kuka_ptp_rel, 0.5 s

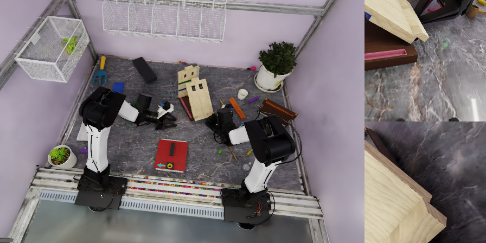R joints 22 103 33 32 -6 53, 372 -138 13, 68 37 -63, -19 -74 -65, 0. L joints -18 121 49 24 59 33, 334 40 17, 6 -93 -37, -98 -13 17, 33. Camera -160 -30 888, 50 3 -87, 10 -100 2

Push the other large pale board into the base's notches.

L: PTP_REL {A1 -0.46, A2 2.97, A3 -3.54, A4 22.88, A5 -3.41, A6 -31.89}
L: GRIP(34.0)
